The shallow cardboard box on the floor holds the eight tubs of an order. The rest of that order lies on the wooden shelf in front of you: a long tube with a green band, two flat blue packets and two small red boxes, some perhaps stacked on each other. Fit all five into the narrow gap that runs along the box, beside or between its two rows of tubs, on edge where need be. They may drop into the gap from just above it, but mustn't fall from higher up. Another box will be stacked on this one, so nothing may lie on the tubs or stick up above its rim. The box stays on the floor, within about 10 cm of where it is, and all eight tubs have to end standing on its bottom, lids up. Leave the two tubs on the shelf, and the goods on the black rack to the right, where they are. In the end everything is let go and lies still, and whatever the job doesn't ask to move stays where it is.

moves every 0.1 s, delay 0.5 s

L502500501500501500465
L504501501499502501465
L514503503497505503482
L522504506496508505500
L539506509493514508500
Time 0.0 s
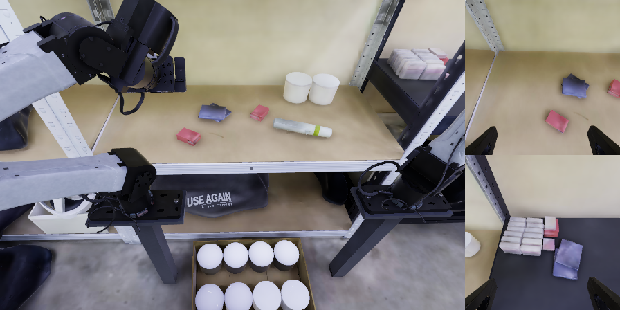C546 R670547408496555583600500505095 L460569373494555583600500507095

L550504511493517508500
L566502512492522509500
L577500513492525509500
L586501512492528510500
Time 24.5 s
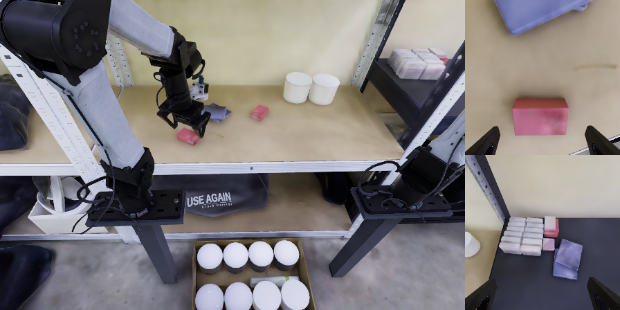C546 R670547408496555583600500505095 L470615383506599510588500453090

L498508499497499502500
L498509498497499502500
L497509498497499502500
L498506498
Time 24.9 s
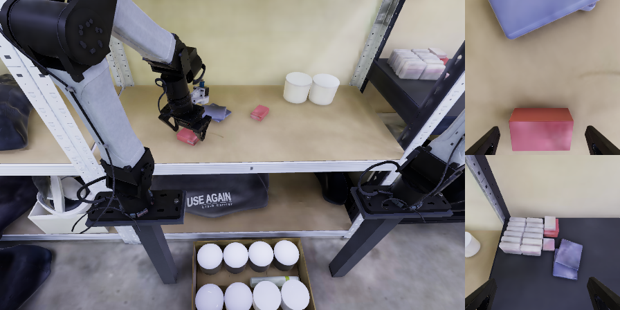C546 R670547408496555583600500505095 L470617385506599512588500453090

L498503499
L498501500
hold
hold
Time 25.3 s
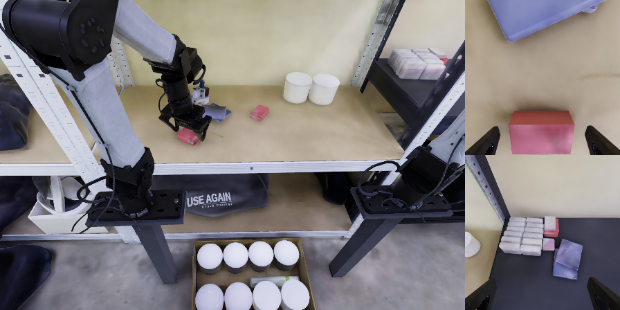C546 R670547408496555583600500505095 L470619385506599510589500454090

hold
hold
L500500500500500500495
L500500500500500500495
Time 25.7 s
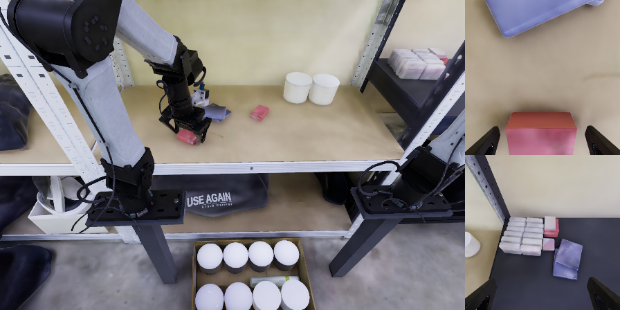C546 R670547408496555583600500505095 L470619384505599509589499454090

L500500500500500500494
L500500500500500500494
L500500500500500500494
L500500500500500500494
L500500500500500500494
L500500500500500500494
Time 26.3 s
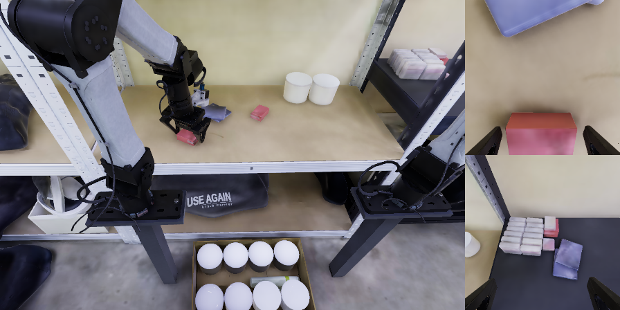C546 R670547408496555583600500505095 L470619384505599509589499454084

L500500500500500500494
L500500500500500500494
L500500500500500500494
L500500500500500500494
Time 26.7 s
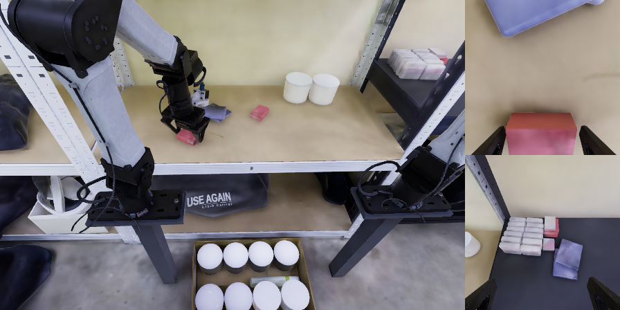C546 R670547408496555583600500505095 L470619384505599509589499454075

L500500500500500500494
L500500500500500500494
L500500500500500500494
L500500500500500500494
